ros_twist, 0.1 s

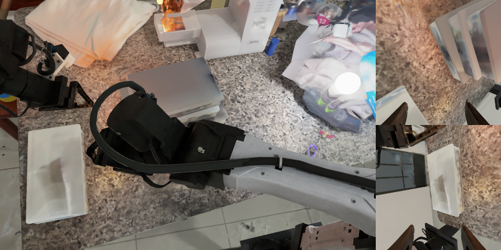R 256 81 209, 34 64 -69, -10 -70 -70, 55. L 426 146 134, 8 -56 -82, -34 -79 51, 66. Camera 56 7 703, 43 -18 -89, -21 -97 9

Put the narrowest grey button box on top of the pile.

right_twist: {linear: {x: -0.046, y: 0.061, z: -0.053}, angular: {x: -0.07, y: 0.02, z: -0.14}}
right_gripper: {position: 0.055}
left_twist: {linear: {x: 0.003, y: 0.039, z: -0.018}, angular: {x: 0.01, y: -0.02, z: -0.18}}
left_gripper: {position: 0.065}
